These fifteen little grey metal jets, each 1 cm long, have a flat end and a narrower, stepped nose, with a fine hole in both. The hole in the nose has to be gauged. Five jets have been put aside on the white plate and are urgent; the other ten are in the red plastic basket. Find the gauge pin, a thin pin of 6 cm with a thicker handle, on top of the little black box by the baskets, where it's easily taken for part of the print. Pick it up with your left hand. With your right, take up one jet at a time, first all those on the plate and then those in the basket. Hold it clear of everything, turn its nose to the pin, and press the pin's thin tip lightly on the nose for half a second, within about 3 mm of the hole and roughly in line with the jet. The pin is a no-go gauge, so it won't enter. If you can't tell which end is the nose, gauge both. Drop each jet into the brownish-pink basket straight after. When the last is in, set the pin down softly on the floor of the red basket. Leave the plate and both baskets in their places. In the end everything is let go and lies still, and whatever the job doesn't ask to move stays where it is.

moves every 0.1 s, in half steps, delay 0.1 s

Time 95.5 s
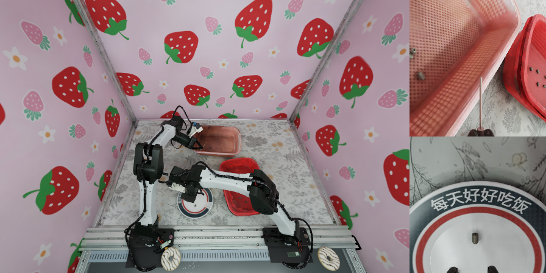C551 R480707324482598505529500596022 L497692386581559493541436435004

L502496501
L502496501
L500496500
L500496500
L502496501
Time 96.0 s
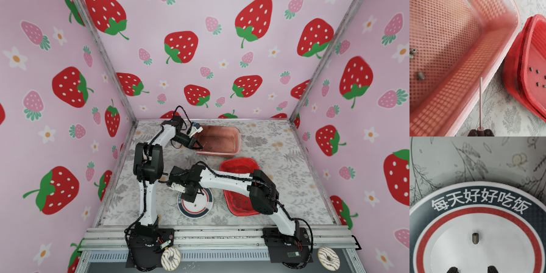C551 R480707324482598505529500596022 L497692386581559494541436435004

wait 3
R493518502
R488538503502498501500
R485550504
R484552505
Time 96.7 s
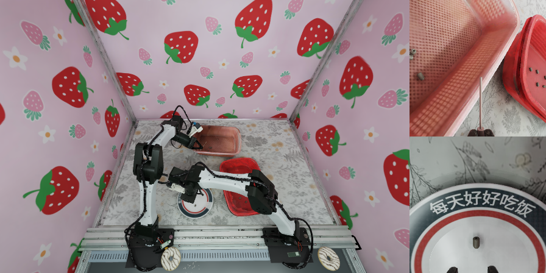C551 R479709324483598505528500596022 L497691386581559494541437434004

R490542503
R496534502
R500524500
R502518501
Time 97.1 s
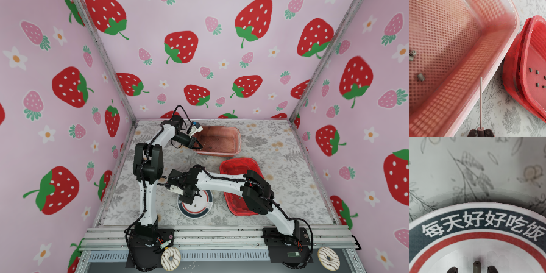C551 R477714325482598505528500596022 L497691387581559494541437434004

R506516499
R506516499
R508516499
R508516499
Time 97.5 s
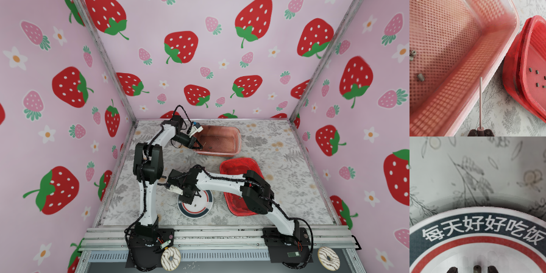C551 R476715325481598506528500596022 L497691387581559494541437434004

R507512498
R503506500
hold
R502506501
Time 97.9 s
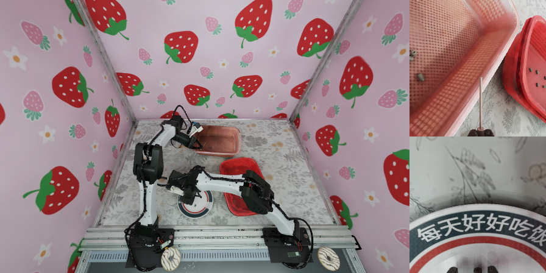C551 R477716324482598505528500596022 L497691387581559494541437434004

R503508500
R503506500
R502504501
R502504501
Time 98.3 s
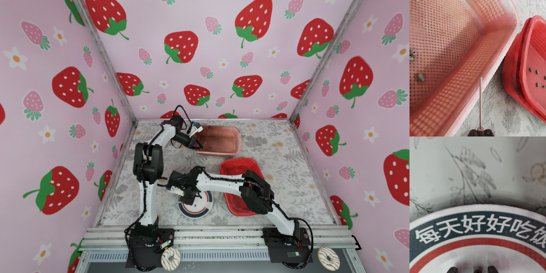C551 R477717324482598505528500596022 L497691387581559494541437434004

hold
R502504501501498498484
R502504501501498498484
R503502500498498499493
hold
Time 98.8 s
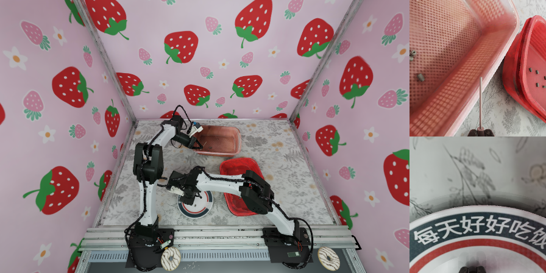C551 R477717325482598506528499596006 L497691387581559494541437434004

hold
hold
R501502498498500499505
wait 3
R503484500
R501466498
R504432515502514504500
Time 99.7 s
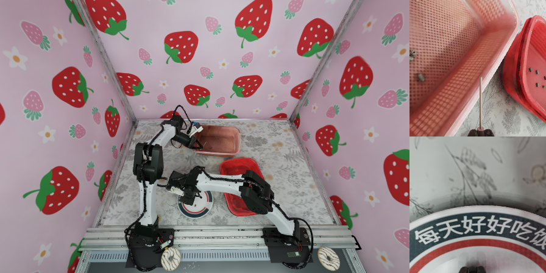C551 R477717324482598505527500596006 L497691387581559494541437434004

R504398531506528509500
R518380572514554521500
R534364604521576531500
R556350641530594543500
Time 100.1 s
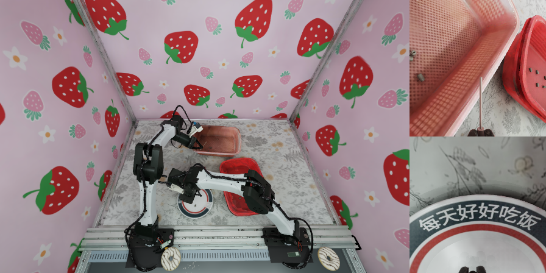C551 R479711327483598507538500593006 L497691387581559494541437434004

R569346660536604548500
R572358663538606552500
R572370660542604554500
R572392660542602557500
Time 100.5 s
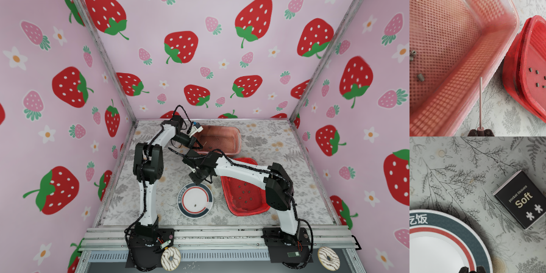C551 R491695348476593529576499565006 L497691387581559494541437434004

R570404666545602559500
R562416680546600562500
R559422690544598564500
R548428685540592563500
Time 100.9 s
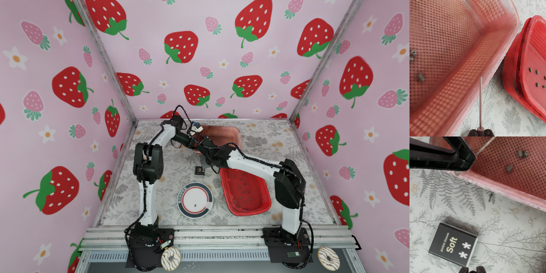C551 R504690370479583553597509524006 L497691387581559494541437434004

R541444674531586561500
R519456640522576560500
R505450612518568559500
R491438571516558558500
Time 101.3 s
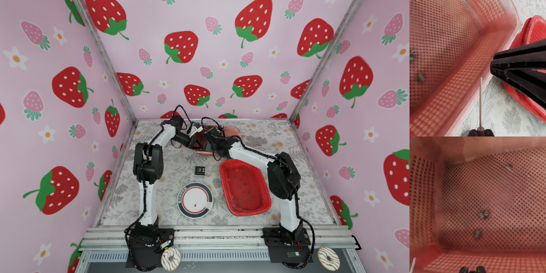C551 R511692393487575565595529486006 L497691387581559494541437434004

R481434545515550556500
R479438524515538544500
R477442517515528534500
R478444516515518524500
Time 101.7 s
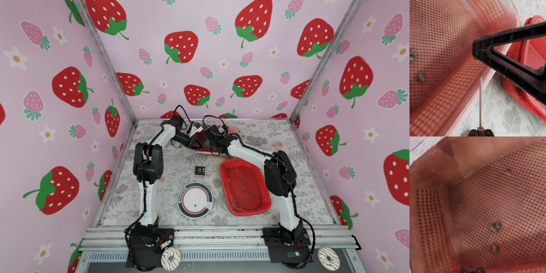C551 R511691397486573567582546467006 L497691387581559494541437434004

R481444515517512518500
R487444520518510513500
R490446520516510512500
R491446521517510511500
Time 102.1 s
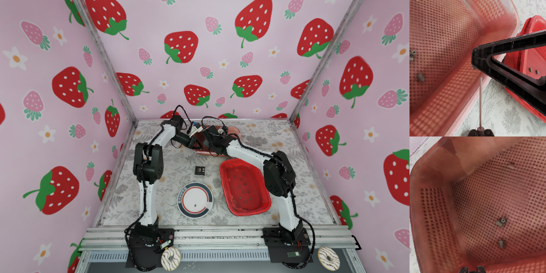C551 R509691396486573567579549464006 L497691387581559494541437434004

R491446521517508511500
R493448520517508511500
R493448520517508511500
R492452517516506509500
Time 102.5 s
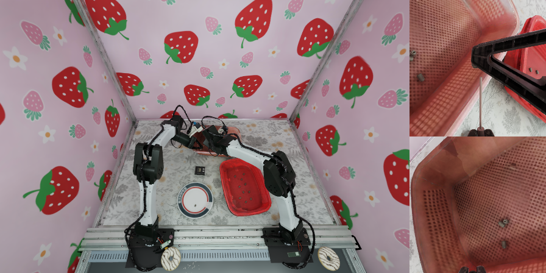C551 R509690397486572568578550464006 L497691387581559494541437434004

R495458514512506507500
R497470508509504504500
R500480503505502504500
R502488501
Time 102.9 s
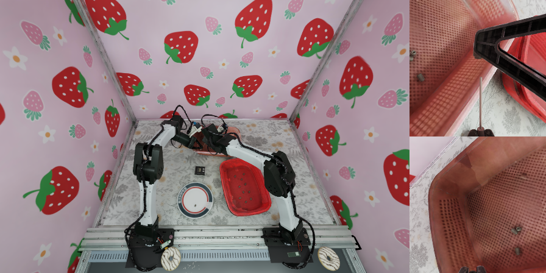C551 R507686399486567572576555464006 L497691387581559494541437434004

R503490500
R502492497
R501492498
R502492497
R501492498
R501494498
hold
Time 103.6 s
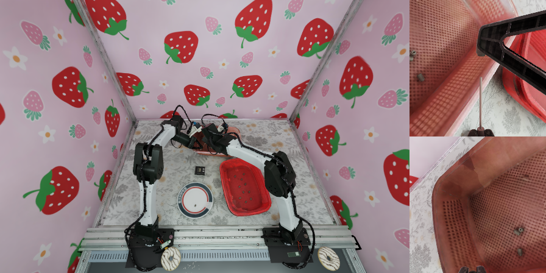C551 R507684399485567573575556465006 L497691387581558494541437434004

hold
R501504498
R501504498
R501504498
R501504498
R501504498
R501504498
R501504498 L506498502503502500497
R501504498 L515496504507504498497
L517496508508504496497
L514496511510502497497
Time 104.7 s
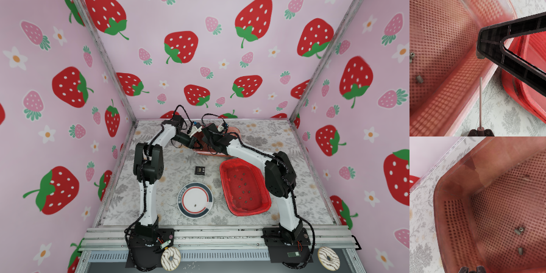C551 R507684399485567573575556465006 L498691386581558494540437433004

L509498512510500497497
L504500511507500498497
L501500508
L501502506
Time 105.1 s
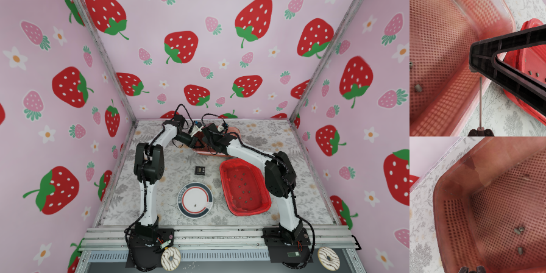C551 R507684399485567573575556465006 L500690387582557495538439431004

L499502504
L501502506
L499502504
L500502503
hold
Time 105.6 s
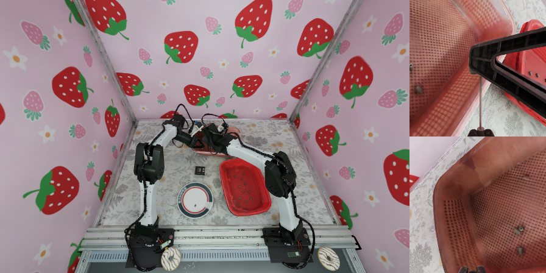C551 R507684399485567573575556465006 L500690388582557495538439430004

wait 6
L497504500499498502497
L493504502
L493506502
L494506501
L496504499
L497504500
L497504500
L497504500
hold
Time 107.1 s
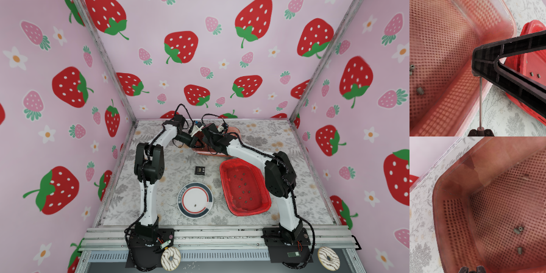C551 R507684399485567573575555465006 L500690388582557495538440430004

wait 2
L493504492495498504497
L488506486492498504497
L485506484489498504497
L483506482489498504497
L484506485489498504497
L484504488492498504497
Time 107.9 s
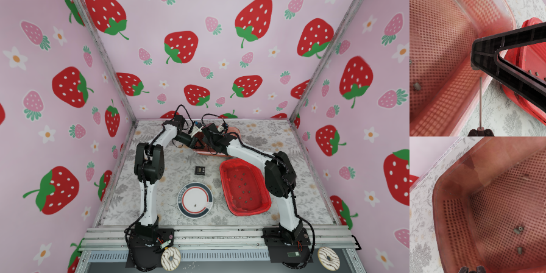C551 R507684399485567573575555465006 L499691387582557494539438432004

L487504490495498504497
L489504492
L490504493
L490502493
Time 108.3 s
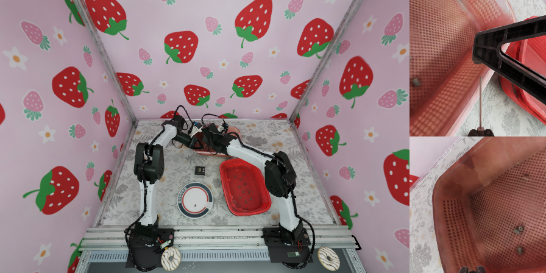C551 R507684399485567573575555465006 L499691386581558493539437433004

L491498496
L492496497
L494496498
L498494499
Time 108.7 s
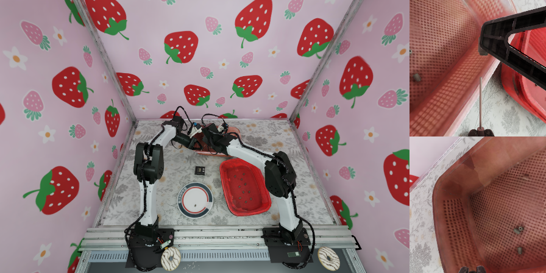C551 R507684399485567573575555465006 L498692386581558493540436435004

L498494499
L500492500
L500492500
L502490501
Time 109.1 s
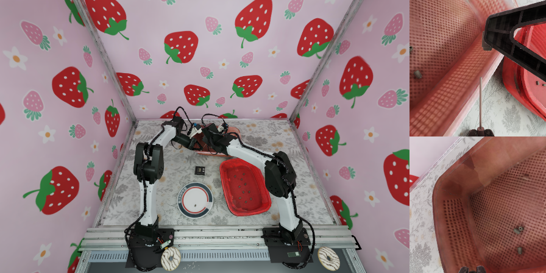C551 R507684399485567573575555465006 L497693386581559492540436435004

L502490501
L502490501
L502492501
L502496501
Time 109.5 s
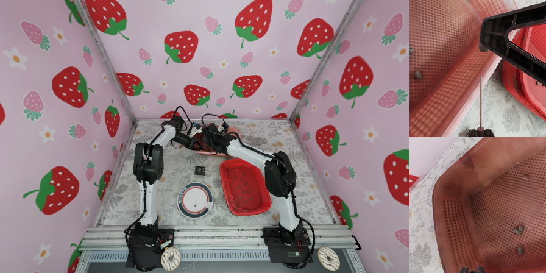C551 R507684399485567573575555465006 L497692386581559493540436434004

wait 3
L505496506504500498497
L510494510508502496497
L512494514511502496497
L514492518514502495497
L511494516511502496497
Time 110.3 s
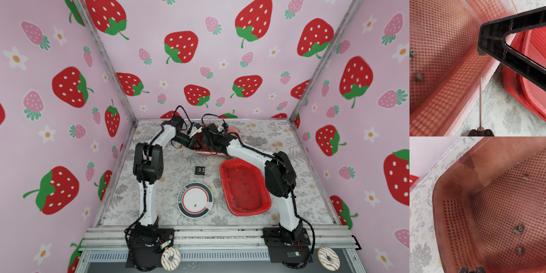C551 R507684399485567573575555465006 L498691386581558494540438433004

L509494512508502496497
L507494508505502496497
L507496508505500496497
L507496508505500496497
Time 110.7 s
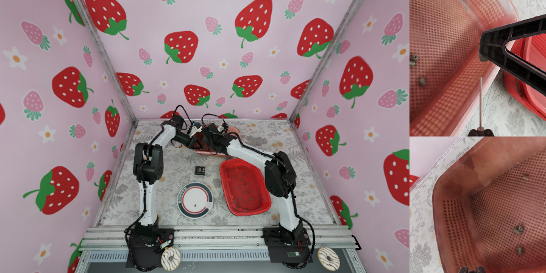C551 R507684399485567573575555465006 L498691387581558495540439432004

L507496508
L506496502
L506498499
L504498498
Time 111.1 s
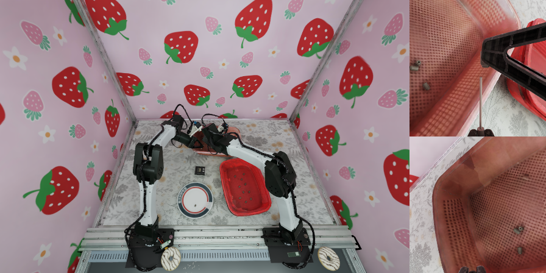C551 R507684399485567573575555465006 L498691388581558497539441430004

L504498495
L504498495
L504498495
L502498497
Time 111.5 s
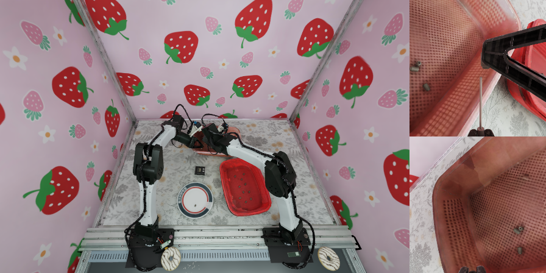C551 R507684399485567573575555465006 L498691388582558497540441430004

hold
hold
hold
hold
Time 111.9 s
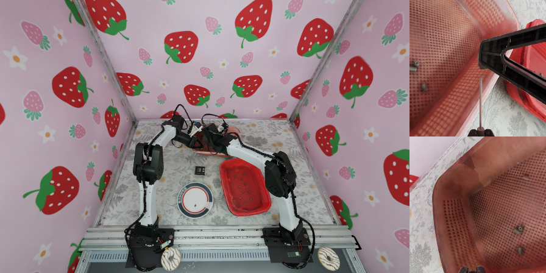C551 R507684399485567573575555465006 L499691388582557497539440430004

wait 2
L502500504503502500497
L505498506506502499497
L509498512510502500497
L509498514513502500497
L508498513510502500497
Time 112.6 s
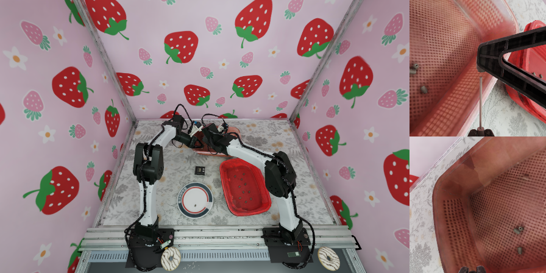C551 R507684399485567573575555465006 L499691389582557497538441429004

L504500511507502500497
L503500510
L503500510
L503500510
L503500510
L503500510
L501500508
L501500508
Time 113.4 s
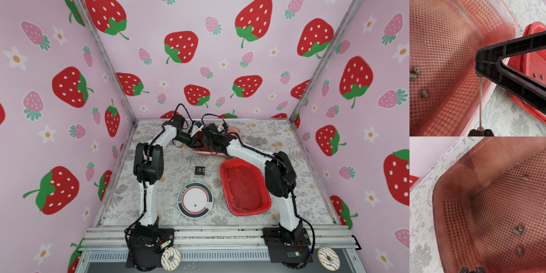C551 R507684399485567573575556465006 L500690389582557498538442428004

L502500507
L501502506
R498504499 L502504504
R498506496 L500506503
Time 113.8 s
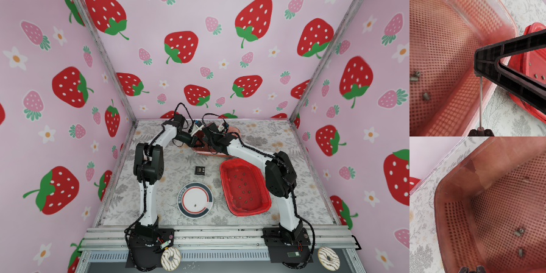C551 R508684399485566573575556465006 L500690389582557498537443427004

R497506498 L500504503
R497506498 L500504503
R497506498 L500504503
R498506499 L500504503
R497506498 L500504503
R497506498 L500504503
R497506498 L500504503
R497504498 L500504503
R497504498 L499504502
R497504498 L499504502
R497504498 L499504502
R497504498 L499504502
R497504498 L499504502
R497504498
R498504499 L492506494492498501497
R500504500 L485508484482496504497
R503502502 L483508479479496504497
R506502505500502500500 L482508474476496505497
R516496505501504498516 L484506475478496506497
R526490505503506500516 L484506475479496504497
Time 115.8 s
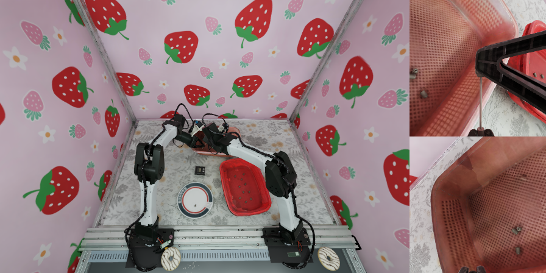C551 R508684399485568572575555464008 L500690389582557497538442428004

R541484489503506500511 L484504478479496504497
R555472474503508500500 L484508475479496504497
R546458439495506504500 L484506478482496504497
R537456408486504502500 L480504487486494505497
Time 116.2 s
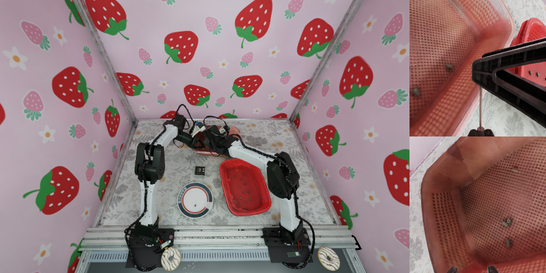C551 R510686395484570570576554464022 L501690387582557494537439430004

R513470367470498500500 L476506495489494504497
R487486339460492500500 L486504489489496504497
R472516323454488495500 L502502484493500502497
R472540318450486492500 L508500486
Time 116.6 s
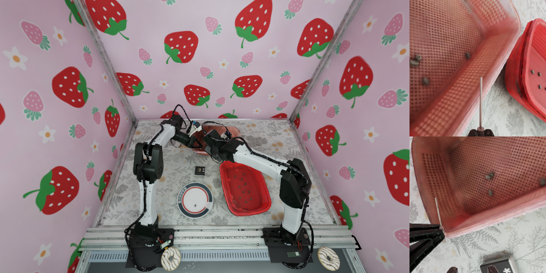C551 R508683373479580557578549460022 L497691388581558495541437433004

R473560331451488488500 L506500489
R473574344454488485500 L504500491
R465580355455490481500 L506500492
R456596363455488473500 L505498494
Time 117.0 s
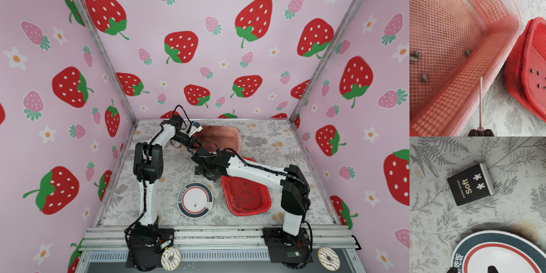C551 R499690344477592532585535460022 L497692387581558494541437435004

R457592372457490470500 L504494495
R459572379461492468500 L501492498
R475540403471496473500 L500492500
R488524426477500475500 L500492500
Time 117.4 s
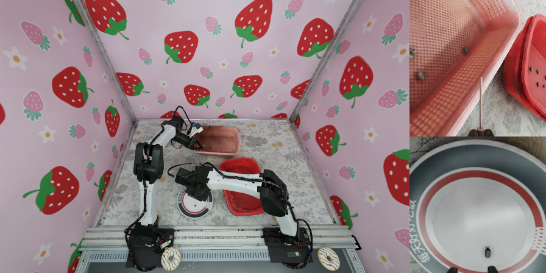C551 R488705322488599508592514464022 L497692386581559493541436435004

R509514459486504479500 L500492500
R519508485493506482500 L499492502
R522506501498506486500 L499492502
R518504509501504488500 L499494502
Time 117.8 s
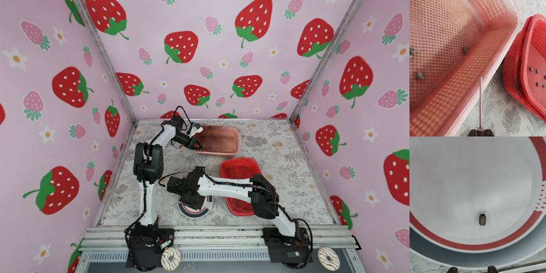C551 R486706313494600499593505464022 L497692386581559493541436435004

R514506511502504491500
R513508512503504492500
R513508512503504492500
R510506513505502494500
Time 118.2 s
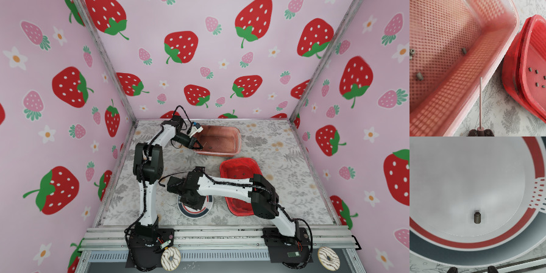C551 R486706312496600498593503464022 L497691386581558494541436434004

R509504512504502495500
R506500512
R503498510
R501498506
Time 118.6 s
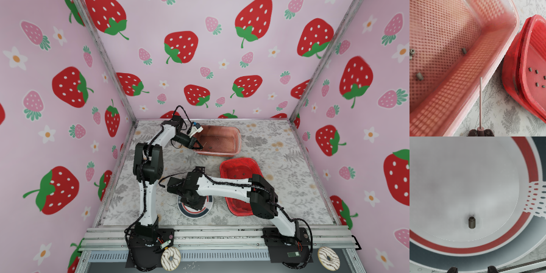C551 R488707313498600499593501464022 L497691386581558494541436434004

R499500504
hold
hold
hold
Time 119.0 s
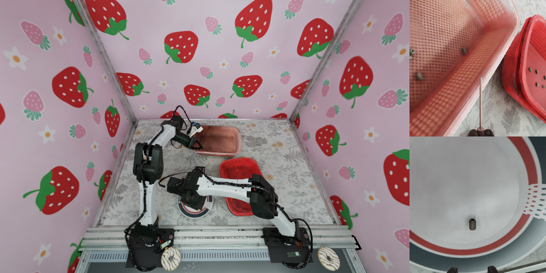C551 R488707313498600500593502463022 L497691386581558494541436434004

R500510507
R499518512
R498532516502502501500
R496542515
R498548509
R498550506
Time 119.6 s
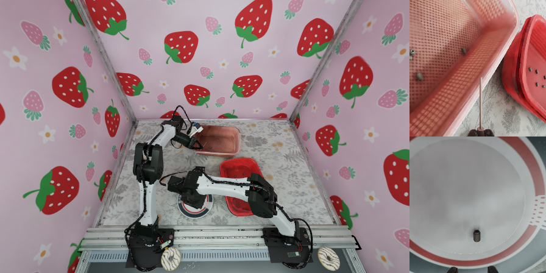C551 R487710315498600500592502462022 L497691386581558494541437434004

R498542503
R499534504
R500522503
R502516501
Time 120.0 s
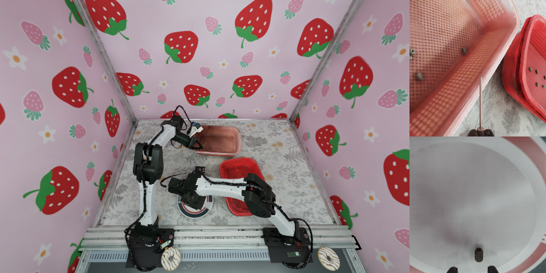C551 R487714316498600500592502462022 L497691386581558494541437434004

R503514500
R506514499
R506514499
R506512499
